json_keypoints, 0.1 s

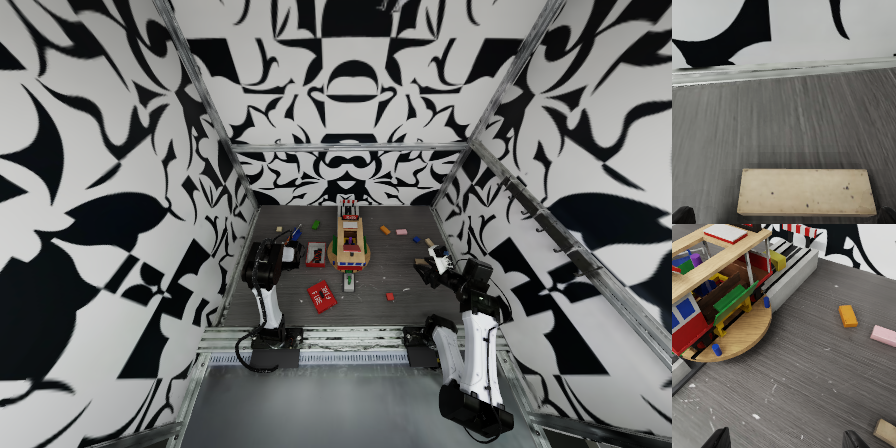R 214 -260 241, 75 47 -46, 53 -85 0, 54. L 301 421 29, 8 87 -49, 99 -10 -2, 90. Camera -116 79 904, 62 -1 -78, -1 -100 1
{"right": {"points": [124.0, -316.6, 296.7, 194.2, -228.3, 241.3, 233.9, -291.2, 241.2]}, "left": {"points": [291.6, 316.5, 88.0, 356.3, 415.0, 28.3, 246.5, 426.3, 30.1]}}

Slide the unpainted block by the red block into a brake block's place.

{"right": {"points": [123.9, -316.5, 296.5, 194.0, -228.0, 241.2, 233.8, -291.2, 241.0]}, "left": {"points": [300.7, 319.7, 80.7, 369.4, 416.6, 22.8, 259.3, 430.2, 21.2]}}
